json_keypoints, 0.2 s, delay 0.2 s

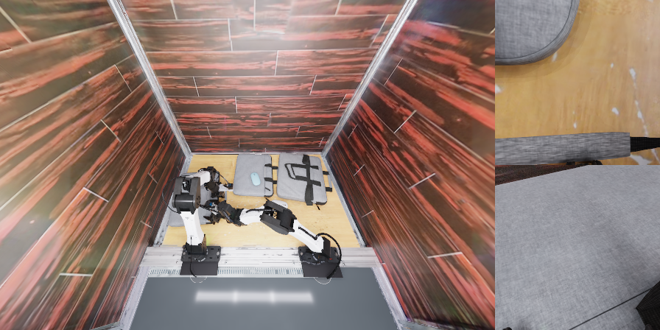R 222 305 38, 30 86 -41, 95 -33 0, 81. L 337 235 16, -6 -38 -92, -100 -5 8, 9. Camera -118 52 907, 63 1 -78, 1 -100 -1
{"right": {"points": [186.4, 201.7, 86.7, 174.0, 321.8, 37.8, 269.9, 288.8, 37.8]}, "left": {"points": [343.5, 281.0, 126.8, 322.6, 234.6, 17.2, 351.2, 236.1, 14.9]}}

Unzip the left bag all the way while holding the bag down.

{"right": {"points": [183.9, 189.4, 62.4, 171.6, 308.0, 9.5, 268.0, 274.0, 9.6]}, "left": {"points": [433.7, 286.7, 131.4, 429.9, 239.1, 20.8, 449.8, 240.9, 21.2]}}
